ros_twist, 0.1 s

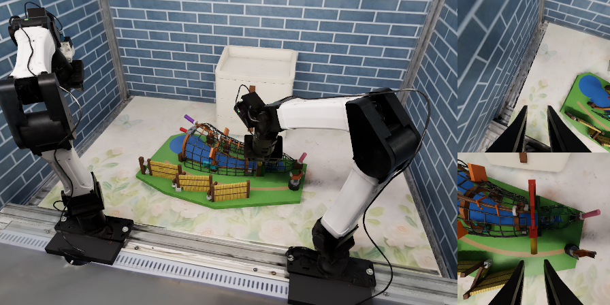R 251 -105 127, 50 8 -86, 15 -99 0, 29. L 261 446 288, 53 19 -82, 35 -94 1, 31. Camera -467 -153 704, 77 15 -62, 20 -98 0

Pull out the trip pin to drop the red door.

right_twist: {linear: {x: 0.014, y: 0.008, z: -0.024}, angular: {x: 0.00, y: 0.00, z: 0.00}}
right_gripper: {position: 0.029}
left_twist: {linear: {x: 0.000, y: 0.000, z: 0.000}, angular: {x: 0.00, y: 0.00, z: 0.00}}
left_gripper: {position: 0.031}
